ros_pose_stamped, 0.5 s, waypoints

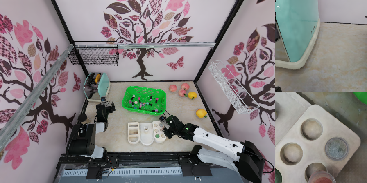R 180 -131 73, 38 31 -87, 66 -75 2, 27. L 392 323 118, 94 9 -32, 10 -100 0, 94. Camera -132 65 887, 64 0 -76, -1 -100 -1
right_pose: {position: {x: 0.1799, y: -0.1309, z: 0.0734}, orientation: {x: -0.905, y: -0.343, z: -0.239, w: 0.081}}
right_gripper: {position: 0.0274}
left_pose: {position: {x: 0.3916, y: 0.3225, z: 0.1185}, orientation: {x: -0.812, y: -0.040, z: -0.582, w: 0.027}}
left_gripper: {position: 0.0942}

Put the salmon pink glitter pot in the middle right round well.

right_pose: {position: {x: 0.1788, y: -0.1225, z: 0.0709}, orientation: {x: -0.894, y: -0.354, z: -0.256, w: 0.098}}
right_gripper: {position: 0.0204}
left_pose: {position: {x: 0.3916, y: 0.3227, z: 0.1186}, orientation: {x: -0.812, y: -0.040, z: -0.582, w: 0.027}}
